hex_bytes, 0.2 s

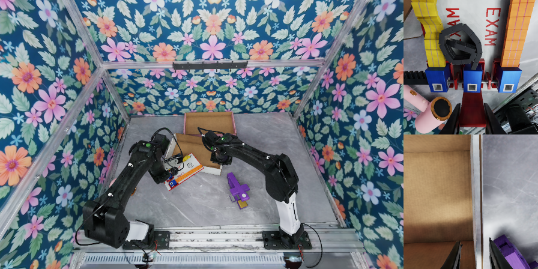R 90 826 458, 7 97 24, 97 -2 -23, 34. L -193 755 333, 1 100 1, 58 1 -82, 27. Camera 910, -1 79 61, 100 2 0

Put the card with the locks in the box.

8268FD73781B8067D9A31800800800800800800FFF
